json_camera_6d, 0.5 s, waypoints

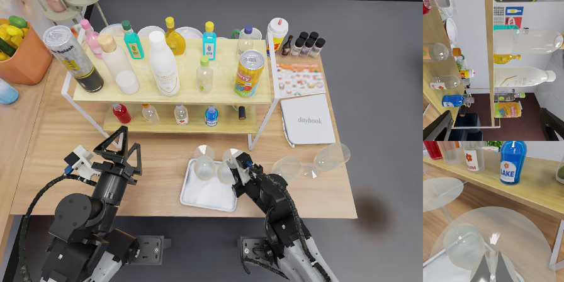R 58 68 696, -57 -57 60, 80 -54 25, 8. L -185 -1 520, 22 -90 38, 2 -39 -92, 93. Camera 828, 2 -38 -93
{"right": {"position": [0.058, 0.068, 0.696], "rotation": [-0.182, -0.624, -0.760, 0.805, -0.539, 0.249], "gripper": 0.008}, "left": {"position": [-0.185, -0.001, 0.520], "rotation": [-0.974, -0.214, 0.070, 0.020, -0.390, -0.921], "gripper": 0.093}}

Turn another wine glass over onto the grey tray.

{"right": {"position": [0.061, 0.068, 0.700], "rotation": [-0.186, -0.623, -0.760, 0.815, -0.530, 0.234], "gripper": 0.000}, "left": {"position": [-0.185, -0.001, 0.520], "rotation": [-0.974, -0.215, 0.071, 0.019, -0.389, -0.921], "gripper": 0.093}}
